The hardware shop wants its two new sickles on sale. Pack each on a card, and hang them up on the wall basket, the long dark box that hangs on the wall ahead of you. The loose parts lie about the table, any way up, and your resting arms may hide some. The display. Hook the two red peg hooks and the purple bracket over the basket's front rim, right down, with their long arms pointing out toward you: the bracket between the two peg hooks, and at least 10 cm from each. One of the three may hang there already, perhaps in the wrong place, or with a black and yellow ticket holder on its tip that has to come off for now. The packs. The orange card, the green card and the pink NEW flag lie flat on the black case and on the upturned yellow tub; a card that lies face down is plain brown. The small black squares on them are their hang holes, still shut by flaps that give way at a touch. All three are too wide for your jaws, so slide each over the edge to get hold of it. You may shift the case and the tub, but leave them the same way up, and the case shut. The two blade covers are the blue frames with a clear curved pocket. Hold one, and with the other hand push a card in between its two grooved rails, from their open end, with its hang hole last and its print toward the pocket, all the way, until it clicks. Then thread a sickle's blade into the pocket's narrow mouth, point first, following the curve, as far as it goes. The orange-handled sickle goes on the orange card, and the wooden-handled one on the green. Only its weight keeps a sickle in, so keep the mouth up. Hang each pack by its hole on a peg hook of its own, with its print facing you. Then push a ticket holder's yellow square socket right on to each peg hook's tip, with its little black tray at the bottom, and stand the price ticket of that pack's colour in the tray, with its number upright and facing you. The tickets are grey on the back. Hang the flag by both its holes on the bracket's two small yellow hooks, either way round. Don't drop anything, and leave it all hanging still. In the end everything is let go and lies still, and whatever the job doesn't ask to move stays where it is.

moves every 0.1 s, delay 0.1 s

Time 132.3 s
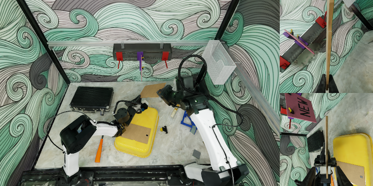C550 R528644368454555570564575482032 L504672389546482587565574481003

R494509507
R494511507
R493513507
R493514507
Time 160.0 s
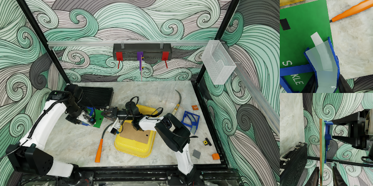C550 R444675359401510501490402484020 L416681345505599513457514411035

R532504502496502499500 L503499500
R543506512489506497500 L504499500
R547501524482512497500 L505499500
R542498535475517497504 L505500500
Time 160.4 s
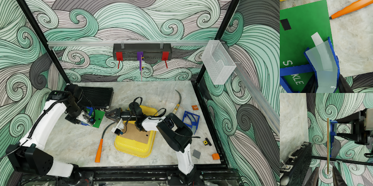C550 R451678360401512502488401489020 L415681346503599513457513411035

R539506537468520495500 L504500499
R539515539463523494505 L504500499
R541519540460526494500 L503500499
R544518540460528495500 L502500499
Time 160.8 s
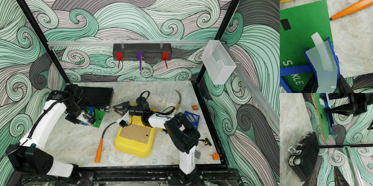C550 R462677372402516515486402515026 L416681346505599513457514411035

R547516538461529497500
R549514536462530498505
R551513534463531499505
R553513530463531500505
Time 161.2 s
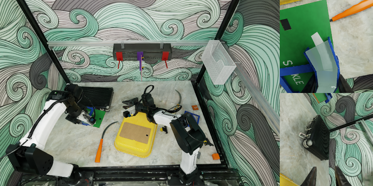C550 R476681385410529534493416554031 L416681346506599513457514411035

R556514526464532501500
R558515521465533502500
R560515517466534502500
R561514513467534503506
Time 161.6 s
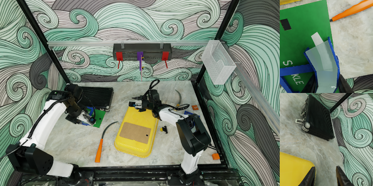C550 R490684392420539546511434575033 L416681346506599513457514411035

R562513511468535503506
R563513506469536504505
R564513502470537504500
R565513496471537504500
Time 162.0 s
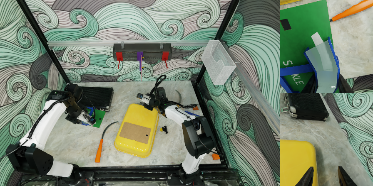C550 R509688397436552557541461582040 L416681346506599513457514411035

R566511493472538504500
R566510488473538504505
R566509484474539504505
R565509479475540504505
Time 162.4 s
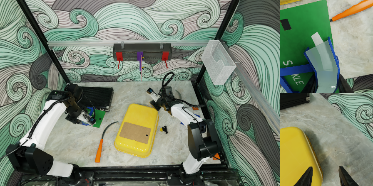C550 R527691396454564561569483570045 L416681346506599513457514411035

R565509475475540504500
R562509473477541504500
R559510472477541503500
R553514476478541502500
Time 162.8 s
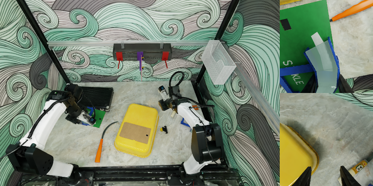C550 R544693391473575560591499542047 L416681346506599513457514411035

R549517480478541502500
R545524488477542501500
R541535494475542500500
R538544497475542499505
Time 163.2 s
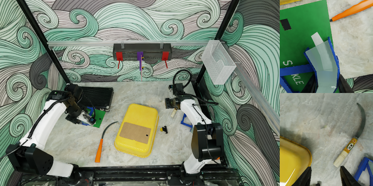C550 R554696391490584553600508506047 L416681346506599513457514411035

R536547496475543497505
R536547495478543495500
R536546495479544492500
R530533489484533492500
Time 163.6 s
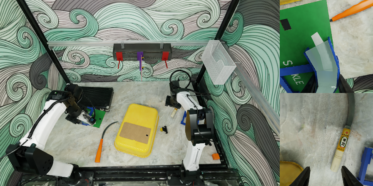C550 R560709395507593536595506468051 L416681346506599513457514411035

R523519485488522493500
R518506481492512494500
R516501484494508494500
R515501486494505494500
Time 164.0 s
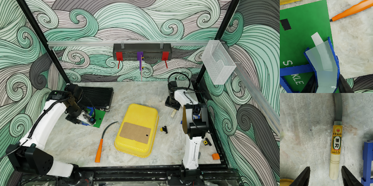C550 R562714395513595529589502454051 L416681346506599513457514411035

R514501487495504495500
R512501489495503496500
R508501492497502497500
R504501495
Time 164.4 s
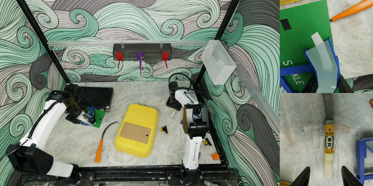C550 R565714392517595526587497451051 L416681346506599513457514411035

R500501498
hold
hold
hold
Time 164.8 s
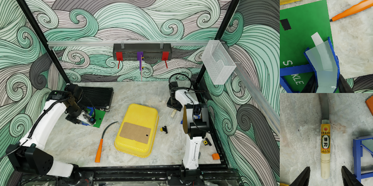C550 R566713392519595525587496450051 L416681346506599513457514411035

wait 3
R501510500
R502517501499500501500
R501518502
R501519505
R502521504498500501500
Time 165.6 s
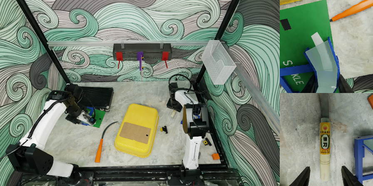C550 R566716392519595524587495450051 L416681346506599513457514411035

R503521502
R503519502
R503517502
R503517502
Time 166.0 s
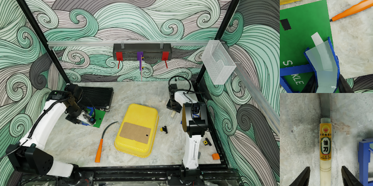C550 R567720392519595523586495450051 L416681346506599513457514411035

R503518502
R502517502
R501514501
R501512500
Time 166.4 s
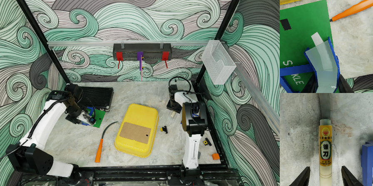C550 R567722393519595523586495449051 L416681346506599513457514411035

R501510500
R501509500
R501509500
R501509500
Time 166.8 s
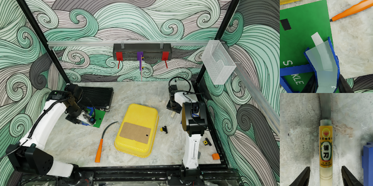C550 R567723393519595524586495449051 L416681346506599513457514411035

R500508499
R499505500
R499502500
hold
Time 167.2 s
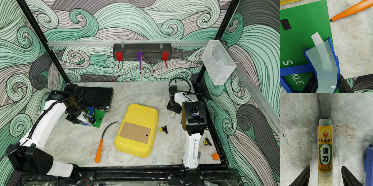C550 R568725393519596522586495450051 L416681346506599513457514411035

hold
hold
hold
R500500499500500500460 L512504522506500494490
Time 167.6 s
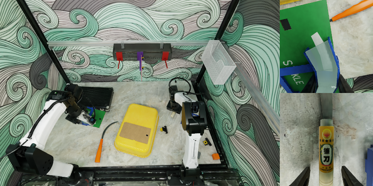C550 R568725393518596523587495450051 L416681346506599513457514411035

R500500499500501500460 L524507544512500489490
R500500500500500500467 L536509563517500483490
R500499500500500500478 L544510576520501479490
R500499500500500500478 L550508580521502477490
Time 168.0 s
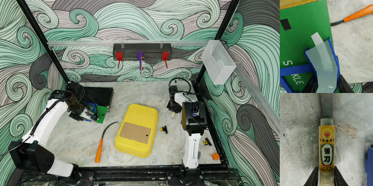C550 R568725393518596523587495450022 L422684358515596523459527413035

R500499500500500500478 L554503581523503475490
R500483500 L557496580525505474490
R500468500 L559492579526506472490
R493449491502504506490 L562486578527509471490
